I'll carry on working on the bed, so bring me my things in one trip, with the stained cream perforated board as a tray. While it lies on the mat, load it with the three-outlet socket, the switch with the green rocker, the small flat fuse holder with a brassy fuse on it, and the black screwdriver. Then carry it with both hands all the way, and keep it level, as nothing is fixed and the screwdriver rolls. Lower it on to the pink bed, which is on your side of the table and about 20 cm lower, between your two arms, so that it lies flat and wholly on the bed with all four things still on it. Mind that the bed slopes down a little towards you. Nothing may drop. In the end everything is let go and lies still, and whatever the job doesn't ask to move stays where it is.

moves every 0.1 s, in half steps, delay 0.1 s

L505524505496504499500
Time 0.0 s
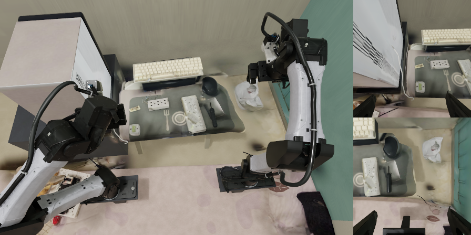C559 R575642375496589546600500508092 L443642346489555583599501512092

L512546510494508499500
L526572523482524501500
L539582534471538501500
L554586547458558505495
L571592556450574507495
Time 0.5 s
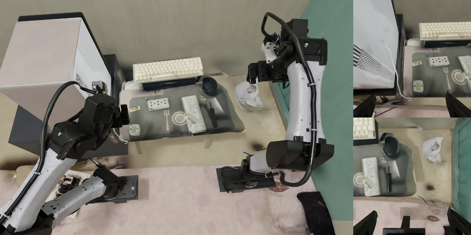C559 R575642375496589546600500508092 L444651351494561579600500508091

L580594562445584510494
L580584562448588509494
L573560566453588510494
L566542571462586509494
L553536575467586514494
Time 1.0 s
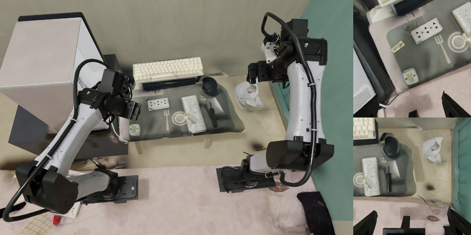C559 R575642375496589546600500508092 L455673364513590542594503465080

L541540577468584517494
L526546582471582523494
L513552586475580526494
L492560586480578529494
L472570586484574534494
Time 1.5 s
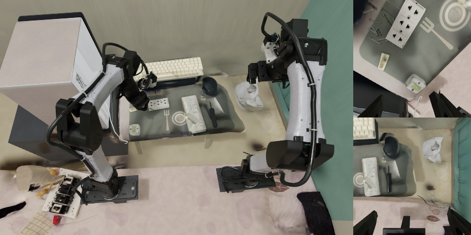C559 R575642375496589546600500508092 L461686378512599506566497425069

L448576572488562530494
L432578561493550527494
L430568540499534518494
L437558531504522509494
L455546512501514504494
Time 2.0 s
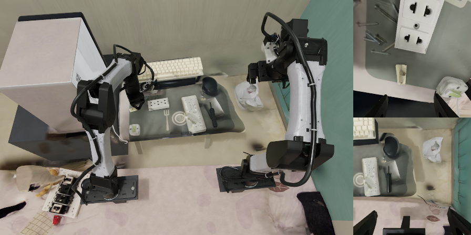C559 R575642375496589546600500508092 L452702390497600496540498408058

L468544498495508503494
L482530499497506504494
L490524498496504501494
L492518497496504501494
L492516499
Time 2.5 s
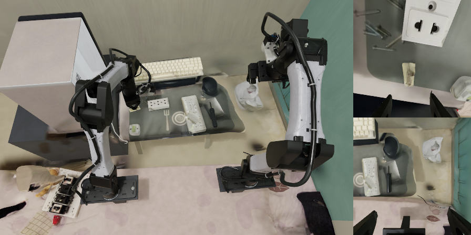C559 R575642375496589546600500508092 L448706390496600498537499407047

L492516499
L492516497
L492516499
L492516499
L492516499
L492516499
L492516499
L492516499
L492516499
L494514497
L496510497
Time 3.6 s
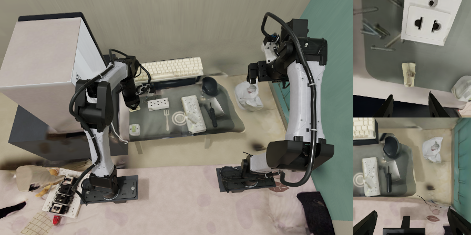C559 R575642375496589546600500508092 L447707390496600497536498407045

hold
hold
hold
L497522504
L495540507
L493554503
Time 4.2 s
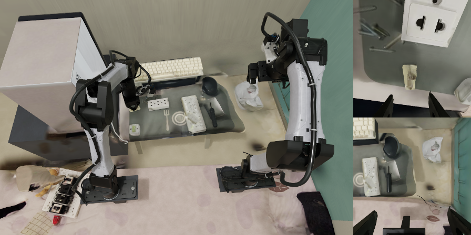C559 R575642375496589546600500508092 L447709391496600497535499406045

L494556501496502501500
L496542499
L498530500
L498524498
L498526498
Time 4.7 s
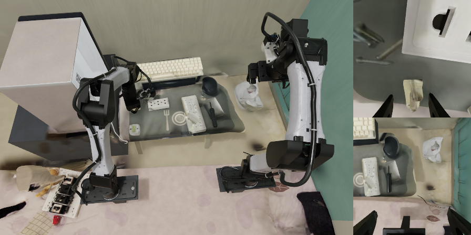C559 R575642375496589546600500508092 L446717392495600496535498406045

L498526498
L498526498
L498526498498502500493
L498526498498502500493
L498526500500502502486
L498524502500502502486
L495524503500502502486
L495524507501500504486
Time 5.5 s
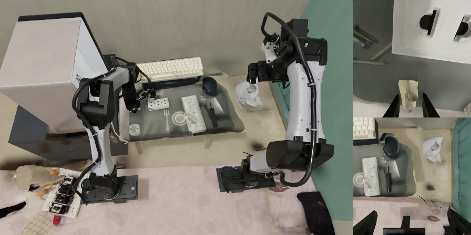C559 R575642375496589546600500508092 L447717390497600495535497406026

L493522507501500504486
L493522507501500504488
L492522509501500504489
L492524509501500504493
L492522509501500504493
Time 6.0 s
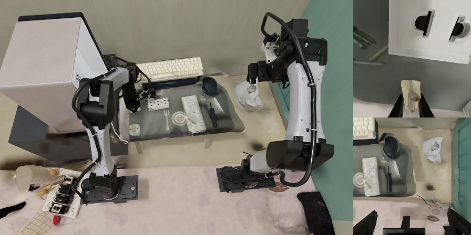C559 R575642375496589546600500508092 L447717390498600495535496406019

L492498519501500504493
L494472531
L511440527
L531410520508502503490
L577408492510504502490
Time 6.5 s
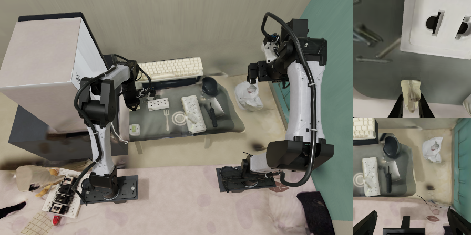C559 R575642375496589546600500508092 L446714391496600492535494406019

L619416473514506501490
L649428454515504497490
L653438445515500497490
L645454439509496496490
L643468439505496497490
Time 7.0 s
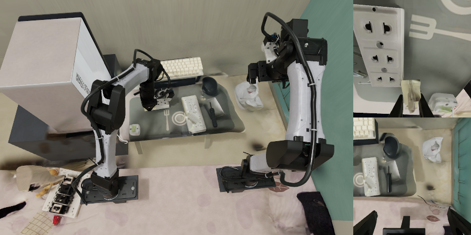C559 R575642375496589546600500508092 L470705384493600495526497403019

L645470443505494495490
L651472453507494493490
L655484455505494493490
L654496449503496494490
L643504451501494494490
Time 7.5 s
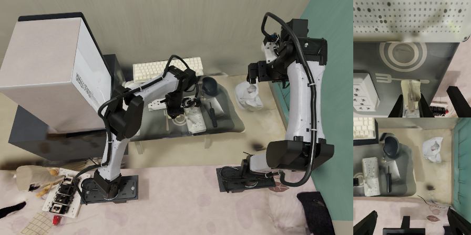C559 R575642375496589546600500508092 L498704372491600497520499402019

L635506454501494494490
L604516464501492492490
L580526472501492492490
L548524482499492494490
L534518492501494492490
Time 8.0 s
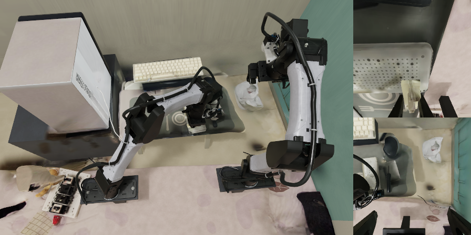C559 R575642375496589546600500508092 L518710364490599497519499402019

L527504495501494492490
L520496491499496494490
L515496486
L515496486
L515496486
L515496486
L515496486
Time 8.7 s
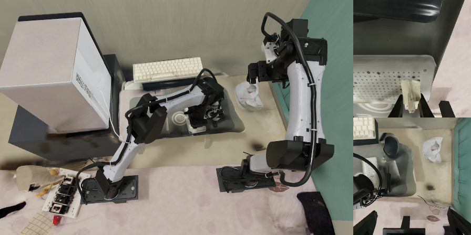C559 R575642375496589546600500508092 L520712365492600499521500402019

L514496488
L512496492
L507496497
L504496501
L504496501
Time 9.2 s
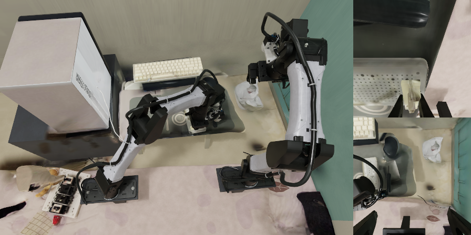C559 R575642375496589546600500508092 L521712363493600497522499402019

L504496501
L504496501
L504496501
L504496503
L504496503
L504496503
L504498503
L504498503
hold
hold
L502496500
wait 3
L500500498500498500507
L501504494
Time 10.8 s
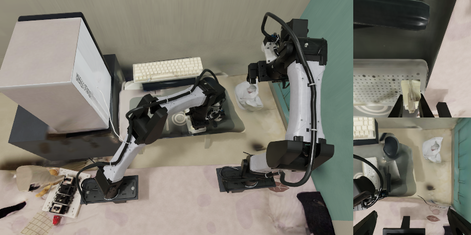C559 R575642375496589546600500508092 L522712364494600498522499402019

L499504492
L498506491
L495506493
L493506495
L493506495500498502519
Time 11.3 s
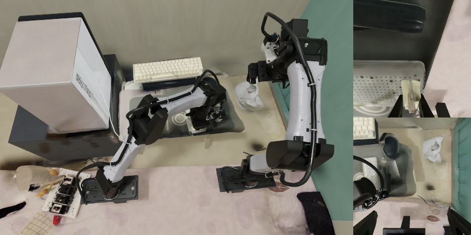C559 R575642375496589546600500508092 L522712363494600498522499403019

L493506495500498502519
L493506495500500502511
L493506495
L491506496
L491506496
L501482504
L510458510
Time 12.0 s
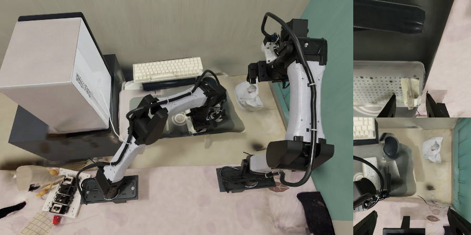C559 R575642375496589546600500508092 L522712363494600498523499403038

L487442514502484498500
L459442511505470495500
L407452497504450499506
L374444497507434495506
L360448501511424494515
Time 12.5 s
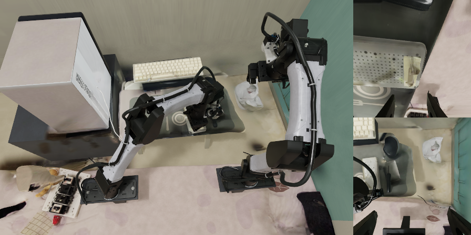C559 R575642375496589546600500508092 L515706362491599495536499407042

L354460496511420496513
L359476492508420499517
L363486493506420499511
L366488498508420499507
L366488498508420501500
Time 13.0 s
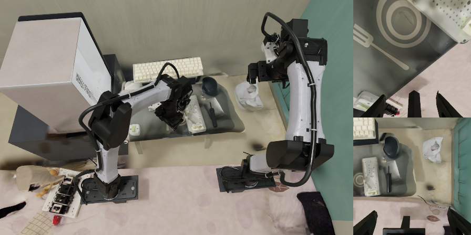C559 R575642375496589546600500508092 L488701361495600496576502435066

L369488496508422501500
L369492496510422502500
L377496494509428504500
L383500493508432503500
L401504494507444505500
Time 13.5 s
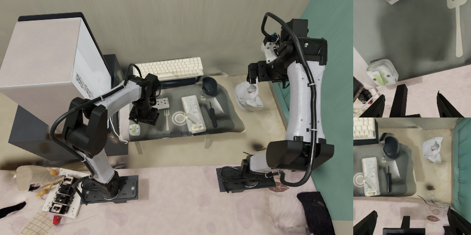C559 R575642375496589546600500508092 L464701361496600496598503480067

L412508492507452505500
L440512493505468505500
L459516492505480507500
L473510493505490507500
L475506491503494507500
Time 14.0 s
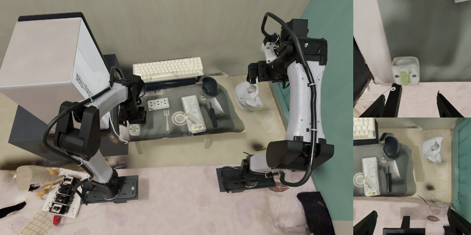C559 R575642375496589546600500508092 L453703361497600496600503504067

L477502494503496507500
L477500494505496505500
L477500494505496507500
L477500494503496507500
L479498494503496507500
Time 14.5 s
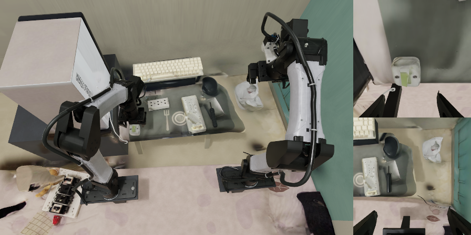C559 R575642375496589546600500508092 L453704361497600496600503505067

L479498494503496505500
L479498494505496505500
L479498494503496507500
L479498494503496507500
L479498494503496505500
L479498494503498505500
L479498494503498507500
L479498494503498507500
L479498494503498505500
L479498494503498505500
L479498494503498507500
L479498494503498507500
L479498494503498505500
L479498494503498505500
L479498494503498507500
L479498494503498507500
L479498494503498505500
L479498494503498505500
L478520498508496510500
L475540502512494514500
L472554497509492516500
L471556493505492517500
L476550489501494516500
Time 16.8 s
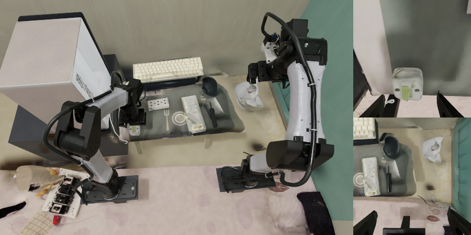C559 R575642375496589546600500508092 L452709363495600503600505508068

L479542484497496514500
L480528486498498512500
L480520486498498510500
L482516487499500508500
L482514487499500508500
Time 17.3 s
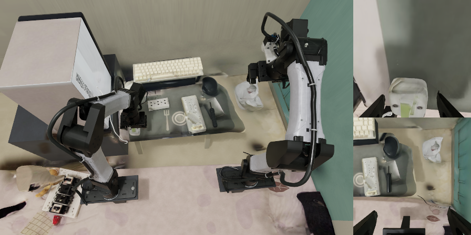C559 R575642375496589546600500508092 L451714363492600503599507510068

L482512487499500508495
L482512487499500508495
L482512487499500508494
L482512487499500508494
L482510487499500508494
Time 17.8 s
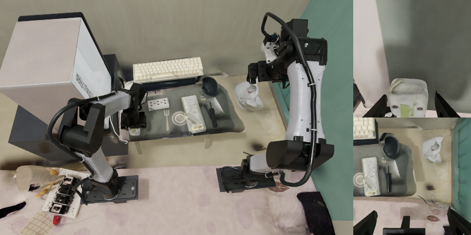C559 R575642375496589546600500508092 L451715363492600503599507510060

L482510487499500508494
L485506491499500508494
L487504494501500506494
L487504494501500506494
L487506492499500506494
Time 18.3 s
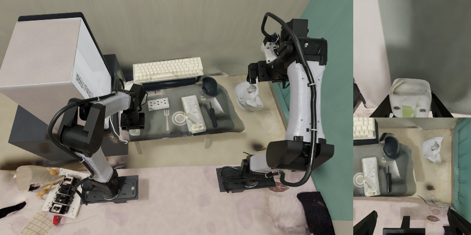C559 R575642375496589546600500508092 L450715362491600503599509510049

L489504494499500506494
L489504494499500506495
L489504494499500506495
L491480504499500506507
L493454517
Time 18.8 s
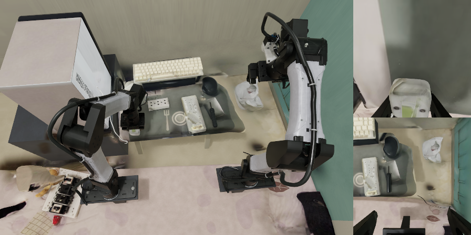C559 R575642375496589546600500508092 L450715362491600502599509510047

L515424527504500503500
L538404537510498500500
L580418529511496496500
L612436523511492494500
L635462519509488494500
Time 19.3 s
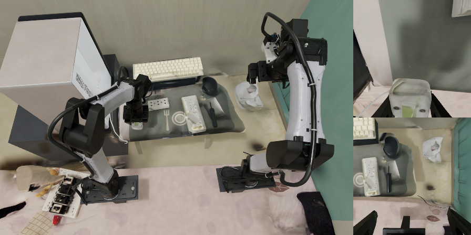C559 R575642375496589546600500508092 L458702364489599501599511508047

L640482512505484493500
L643492516504480491500
L645492521502480488500
L648492525502480488500
L648494523502482488500
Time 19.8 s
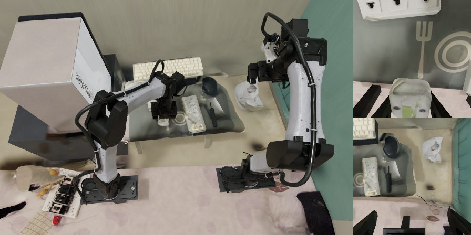C559 R575642375496589546600500508092 L488700368491600503599508511047

L638502521504482489500
L627508519502484488500
L595520515502486490500
L571530513501488492500
L539530507499490496500
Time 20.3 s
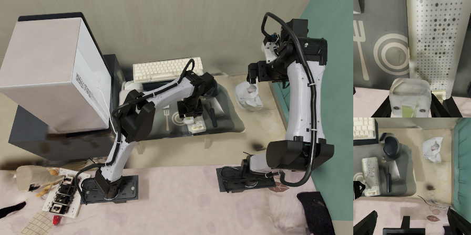C559 R575642375496589546600500508092 L513704371495600504598504518047

L523524506501494494500
L513510506501496494500
L508500501
hold
hold
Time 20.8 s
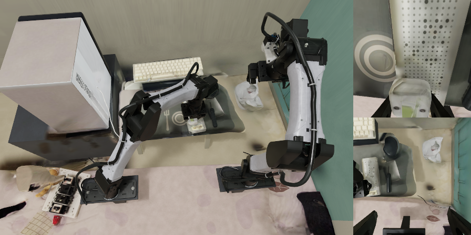C559 R575642375496589546600500508092 L517709372496600504598503521047

hold
hold
L502506500497494506500
L503514505496490511500
L507516507498492510500
L506514511503494505500
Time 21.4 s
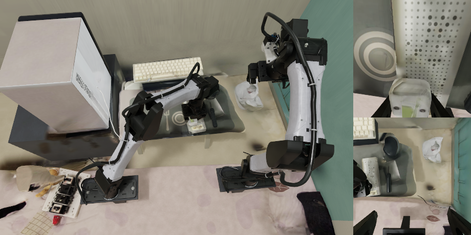C559 R575642375496589546600500508092 L517710372493600501597506523048

L504504509506496503500
L501506506503498505500
L501506508504500503517
L500502510506500503517
L498496510506500503509
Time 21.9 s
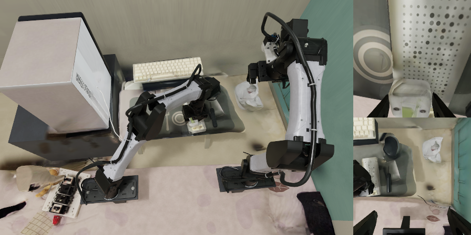C559 R575642375496589546600500508092 L517712372492600500596508525059

L500496510
L500496510
L500496510
R496526501 L509472518
R491550502498500500500 L518448526
R473582501488502498500 L506426536510516500500
R455594502484502497500 L487422538516530499500
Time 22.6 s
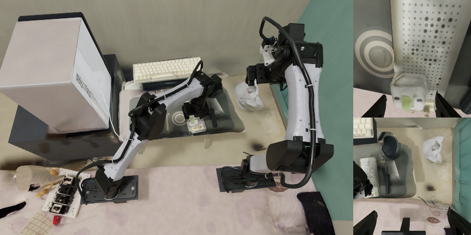C559 R575648376496589546600500509092 L518707373491600499596509525064

R436608506479504494495 L450438540520556504500
R427614509473510491495 L425440543526576503500
R420618514470512488494 L403438549530588502508
R419624518466514488494 L395440550532594502508
R422626516468514486494 L398454548530598502510
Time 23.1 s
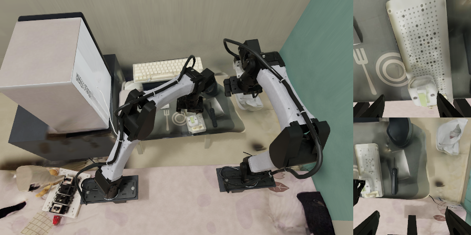C559 R558670379498595530599498513084 L511701378496599512600505492069

R424626516470512486494 L403468543528602503506
R439624511476510487494 L409474542526602503500
R454620506479508490494 L415474539525604498500
R478604498487506492494 L424476537524606492500
R493592495493504495494 L429478534522606490500
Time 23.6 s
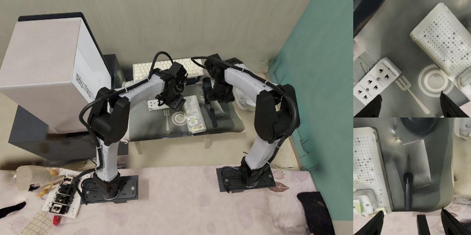C559 R543695383504599513599494511073 L493700389511596527581507441077

R501568492495504495494 L440482528519602487500
R504552491495502495494 L451486523517598483500
R501534492497502495494 L466492518518586481500
R501522492497502495494 L475502514515574483500
R501514492497500495494 L491516502510554488500
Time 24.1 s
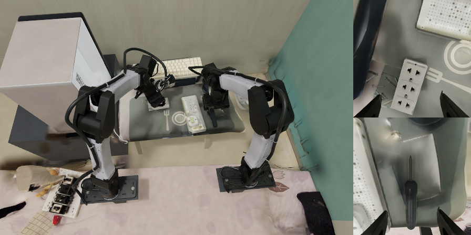C559 R543705383505599512599494510062 L479699396532592523543508410077

R501512494497500495494 L501530496506536491500
R501512492497500495494 L505522495503520494500
R501514494497500495494 L501514492501512496500
R501512494497500495494 L499506496501508496500
R501512494497500495494 L498504498501506496500
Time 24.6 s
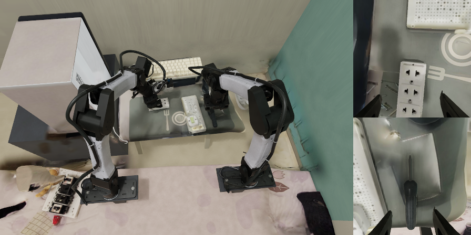C559 R543705383505599512599494510051 L479702396539590520527509404077

R501512494499500496494 L496504497501506496500
R501512494 L496504497
R501512492 L496504497
R501510494 L496504497
R499510494 L496504499
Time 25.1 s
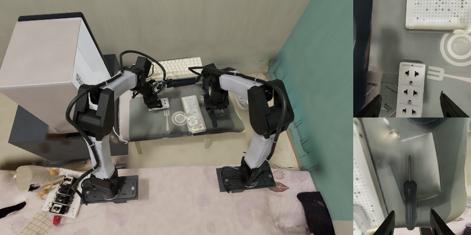C559 R543706383505599511599494510044 L479702396540590520526509404077

R499510494 L494504499
R499510494 L496502499
R501510494
R501510494
R501510494
